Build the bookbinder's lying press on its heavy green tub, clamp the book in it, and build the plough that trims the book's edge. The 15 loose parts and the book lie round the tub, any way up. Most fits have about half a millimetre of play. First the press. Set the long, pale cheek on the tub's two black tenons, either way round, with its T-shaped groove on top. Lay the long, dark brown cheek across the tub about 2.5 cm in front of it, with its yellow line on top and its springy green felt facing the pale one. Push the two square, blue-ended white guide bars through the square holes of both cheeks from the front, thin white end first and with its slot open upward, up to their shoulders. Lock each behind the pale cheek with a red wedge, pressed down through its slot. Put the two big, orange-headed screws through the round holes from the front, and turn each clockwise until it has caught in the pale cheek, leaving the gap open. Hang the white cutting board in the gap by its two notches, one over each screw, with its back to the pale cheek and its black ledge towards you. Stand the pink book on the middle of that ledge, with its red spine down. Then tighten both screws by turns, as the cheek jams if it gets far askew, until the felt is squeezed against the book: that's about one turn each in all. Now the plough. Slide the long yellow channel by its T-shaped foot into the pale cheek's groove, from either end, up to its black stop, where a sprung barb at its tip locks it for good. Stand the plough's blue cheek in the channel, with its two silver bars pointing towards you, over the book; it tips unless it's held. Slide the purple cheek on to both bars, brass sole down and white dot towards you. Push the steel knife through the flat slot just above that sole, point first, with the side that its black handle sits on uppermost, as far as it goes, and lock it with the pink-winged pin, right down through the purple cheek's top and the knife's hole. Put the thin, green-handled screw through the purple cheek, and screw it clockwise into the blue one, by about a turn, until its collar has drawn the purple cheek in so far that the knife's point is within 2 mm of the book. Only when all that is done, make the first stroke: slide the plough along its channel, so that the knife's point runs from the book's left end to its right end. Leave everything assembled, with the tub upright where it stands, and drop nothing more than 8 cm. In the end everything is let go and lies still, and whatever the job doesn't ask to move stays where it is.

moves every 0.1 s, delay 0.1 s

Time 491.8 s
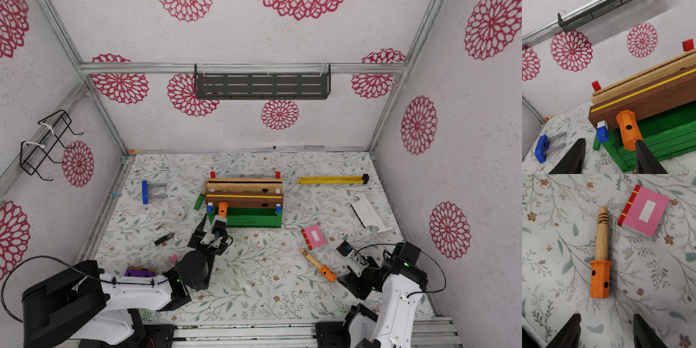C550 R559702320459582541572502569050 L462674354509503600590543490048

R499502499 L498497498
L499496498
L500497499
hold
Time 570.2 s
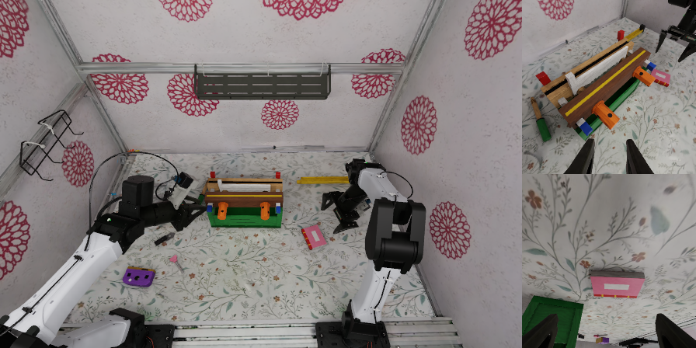C550 R556703365466594494530505405091 L455661356567552553565492425032

R501505490495500499500
R501503492496500499500
R501502493497500500500
R500501495
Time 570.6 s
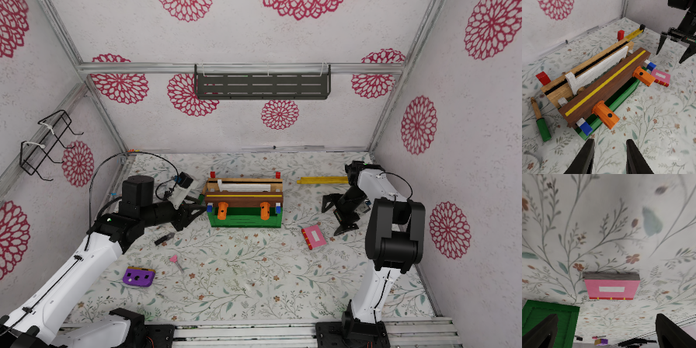C550 R557704364467594492530502405091 L455661356567552553565492425032

R500500497
hold
hold
hold
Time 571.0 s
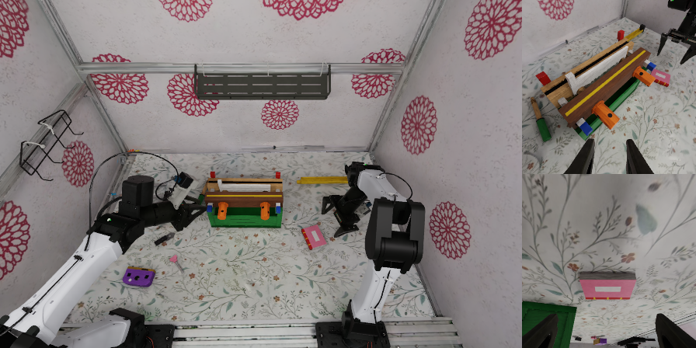C550 R557704363467594490530501405091 L455661356567552553565492425032

hold
R496512501
R494522502502501500500
R494522504
R492521507504501500500
R491518511505500500500
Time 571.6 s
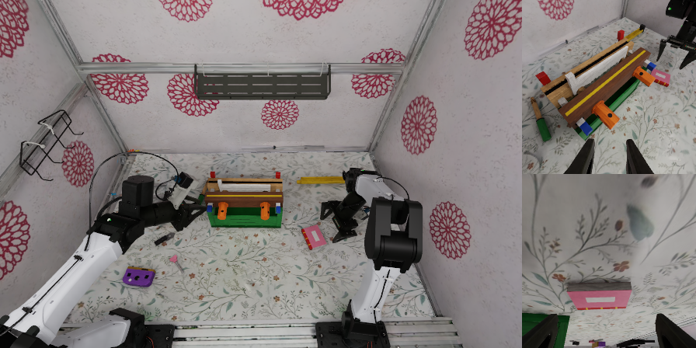C550 R556710360467594488530498405091 L455661356567552553565492425032

R492515509504500500500
R492513508503501501500
R493511507503501501500
R493510506503501501500
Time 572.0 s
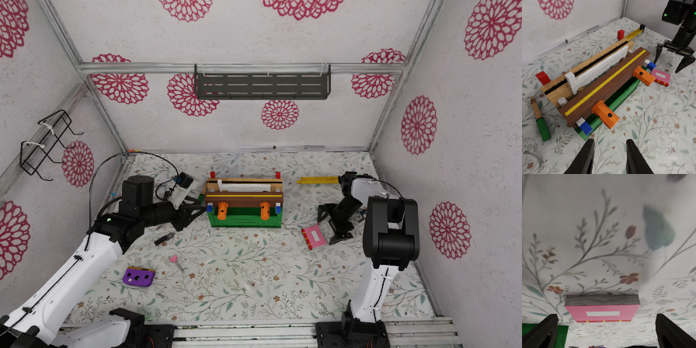C550 R554715361467594489530499405091 L455661356567552553565492425032

R494508506
R494507505
R493507505502500502500
R493506504
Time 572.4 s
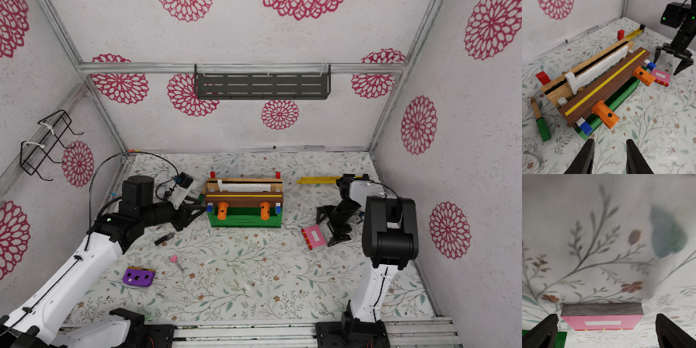C550 R553717360467594489529499404091 L455661356567552553565492425032

R495506504502500501500
R497506503501500500500
R497504504
R497503505
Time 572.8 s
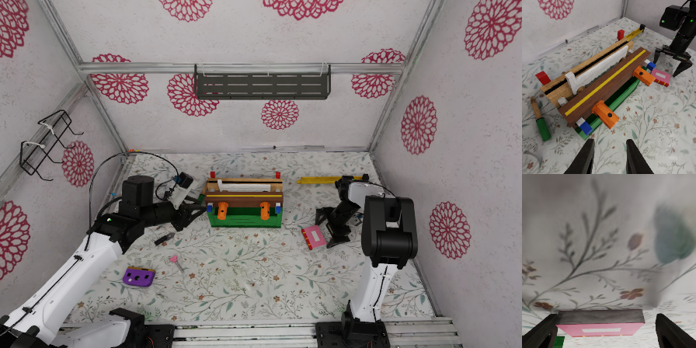C550 R553719360467594488530498405091 L455661356567552553565492425032

R497501505
R497501505
R497500505
R497500505
R498500505
R499500504
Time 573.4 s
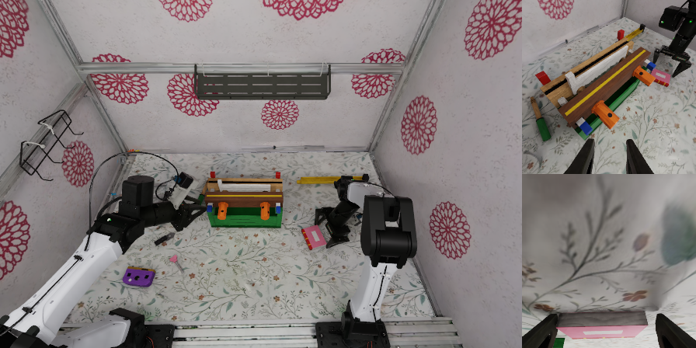C550 R552719360467594489530499405091 L455661356567552553565492425032

R500500503
R500499502
R500499502
hold
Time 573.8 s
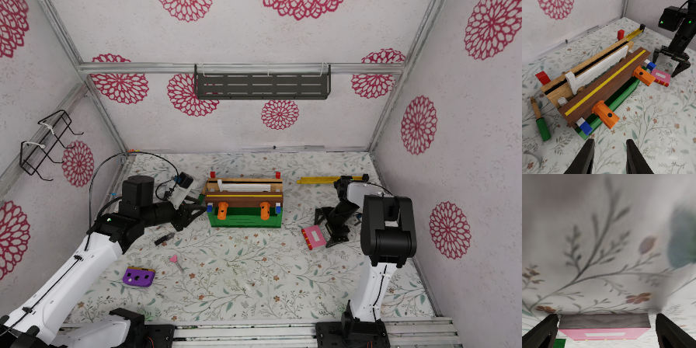C550 R552720361468594489530499405091 L455661356567552553565492425032

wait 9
R500500500500500500460
R500500500500500500460
R500500500500500500460
R500500500500500500460
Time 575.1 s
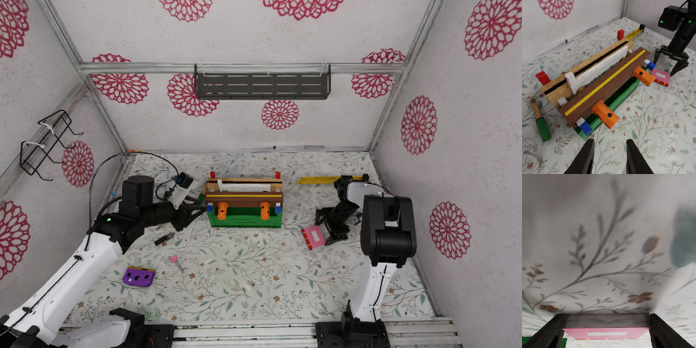C550 R552719361467594490530500404079 L455661356567552553565492425032

R500500500500500500460
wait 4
R500489500
R500479500
R500480499
